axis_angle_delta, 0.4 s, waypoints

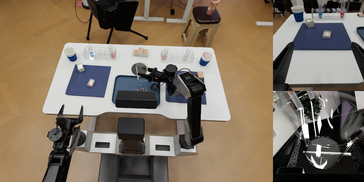R 374 -44 126, 35 93 -8, -83 35 43, 72. L 129 328 123, 100 -1 3, -1 -100 -3, 94. Camera -177 -21 909, 47 1 -88, 2 -100 1

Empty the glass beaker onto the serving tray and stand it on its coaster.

right position: 0.4 0.0 -0.2; rotation: 0.28 0.88 -0.39 5.2; gripper: 5.0
left position: 0.0 0.0 0.0; rotation: -0.07 0.52 -0.85 0.1
